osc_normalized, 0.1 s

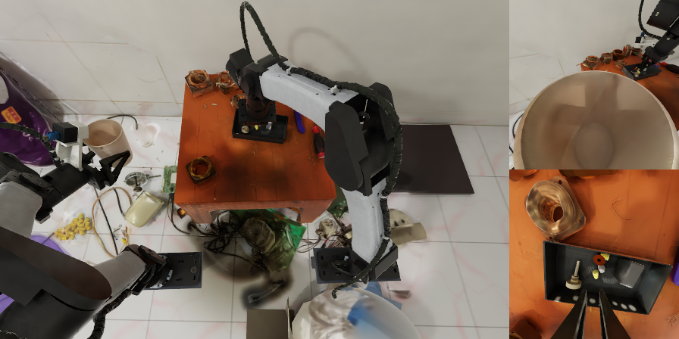R 408 -4 53, 20 1 -98, 0 -100 -1, 19. L 274 343 153, 80 -45 -40, -47 -88 3, 71. Camera 21 24 641, 37 -3 -93, -3 -100 2

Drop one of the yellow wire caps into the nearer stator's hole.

[0.007, -0.001, -0.032, 0.000, 0.000, 0.000, 0.57, 0.000, 0.000, 0.000, 0.000, 0.000, 0.000, 0.04]
